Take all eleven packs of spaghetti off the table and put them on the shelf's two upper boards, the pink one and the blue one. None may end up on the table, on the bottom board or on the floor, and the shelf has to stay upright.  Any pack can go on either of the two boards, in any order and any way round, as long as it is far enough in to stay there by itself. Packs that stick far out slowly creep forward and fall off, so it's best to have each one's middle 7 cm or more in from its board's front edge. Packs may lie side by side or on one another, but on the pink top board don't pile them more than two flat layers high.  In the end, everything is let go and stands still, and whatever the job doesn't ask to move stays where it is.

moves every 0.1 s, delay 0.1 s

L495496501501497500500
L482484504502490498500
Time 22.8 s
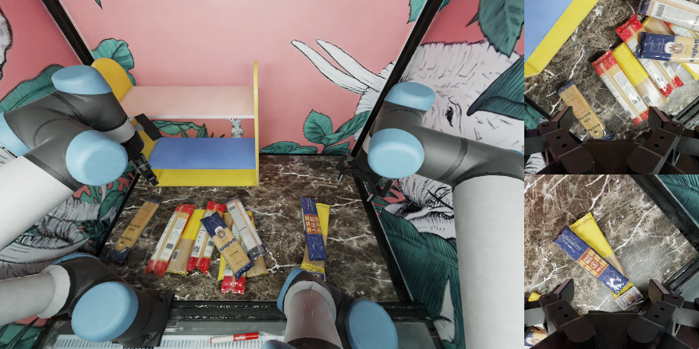C551 R568623335500600497569498427085 L414620345500600502569501428085

L462468507505480496500
L443453506507472495500
L430443500509466495500
L424438492510463495500
L425438483510463495500
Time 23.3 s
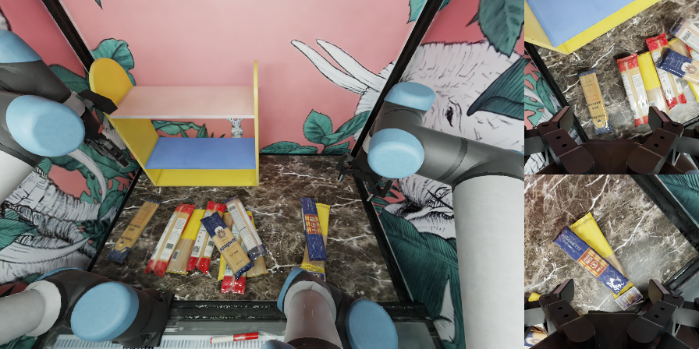C551 R568623335500600497569498427085 L393602346504599513591502458085

L433445477509467496500
L447455476507473497500
L466472482505482498500
L485487491502492499500
L497498496
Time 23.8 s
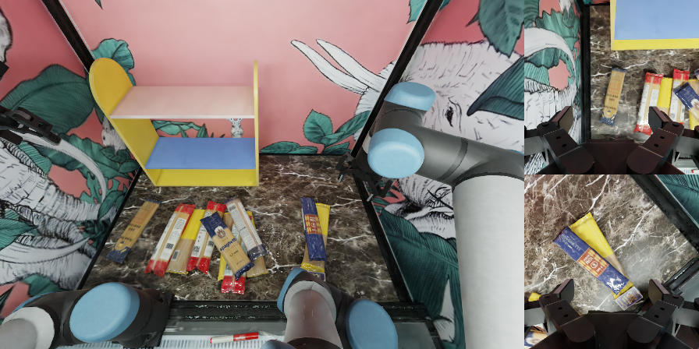C551 R568623335500600497569498427085 L368581338500597526600500499085

hold
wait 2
R499501501
R498504504501498500500
R496509509502496499500
R493515515503493499500
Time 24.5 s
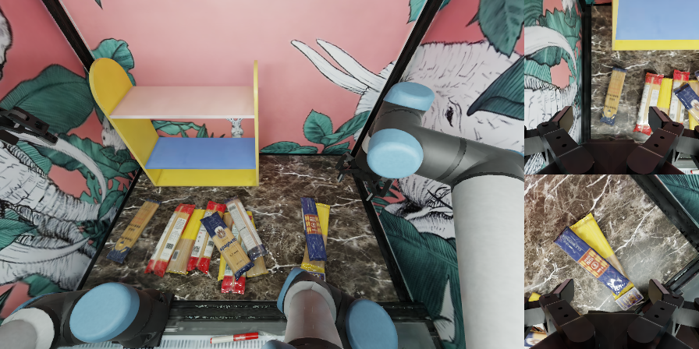C551 R568623336500600498570498428085 L368581338500597526600500500085

R489520519504491498500
R485524522505489498500
R480528523506488498500
R476531524507486498500
R471533524507485498500
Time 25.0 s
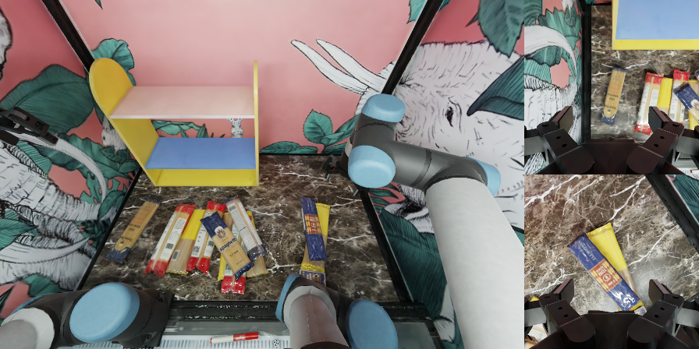C551 R561634347503600508581502441085 L368581338500597526600500500085

R466535524508483497500
R461537521509482497500
R456537517509481497500
R452537513509481498500
R449536508510480498500
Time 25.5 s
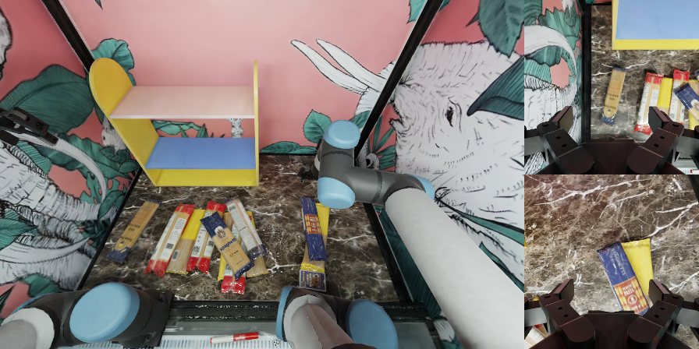C551 R546647356504597522593505464085 L368581338500597526600500500085

R447535502511480498500
R446533495511480498500
R445531489510480499500
R446528483510480499500
R448525478510480499500
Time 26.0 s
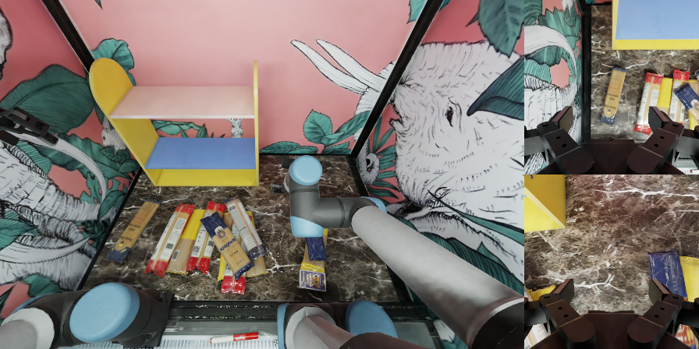C551 R522661356497592539600506495085 L368581338500597526600500500085

R451522473510481499500
R455519469510482500500
R459515467509483500500
R463512465509484500500
R468510465508485500500
